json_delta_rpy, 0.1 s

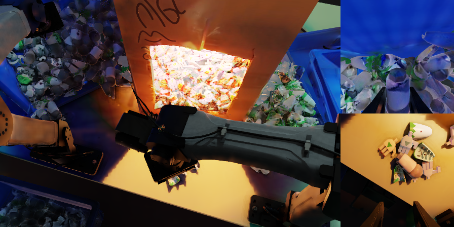R 24 9 107, 0 0 -100, 64 -77 0, 43. L 308 471 183, 48 51 -71, 69 -73 -6, 32. Camera -113 -30 717, 41 12 -90, 27 -96 0

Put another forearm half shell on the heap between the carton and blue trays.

{"right": {"position": {"x": 0.1, "y": 0.1, "z": 0.4}, "rotation": {"roll": -0.1, "pitch": 0.0, "yaw": 0.1}}, "left": {"position": {"x": -0.4, "y": -0.4, "z": -0.3}, "grip": 0.30}}
